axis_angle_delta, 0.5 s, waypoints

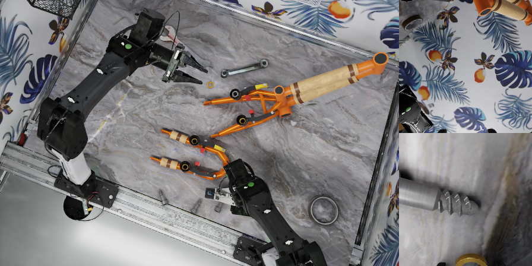R 138 -173 14, 0 -2 -100, 98 21 0, 40. L 384 61 273, -2 -98 -21, 83 -13 53, 32. Camera 15 -73 1181, 23 8 -97, 35 -94 0

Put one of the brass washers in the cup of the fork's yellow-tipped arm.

right position: 0.0 0.3 -0.1; rotation: 0.98 0.20 -0.03 0.5; gripper: 2.7
left rotation: 0.02 0.95 -0.32 0.1
